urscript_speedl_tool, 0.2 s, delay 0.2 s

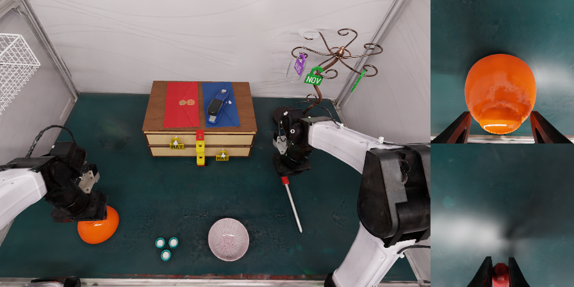R 244 650 378, 0 100 7, 99 -1 17, 17. L -318 624 220, -1 100 1, 100 1 5, 65. Camera 688, 3 79 61, 100 -3 0

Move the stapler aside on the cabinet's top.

speedl(in_tool([-0.004, 0.001, 0.018, 0.03, -0.02, 0.00]), a=5) # right
rq_move(245) # right
speedl(in_tool([0.109, 0.131, -0.126, 0.15, 0.76, 0.18]), a=5) # left
rq_move(71) # left
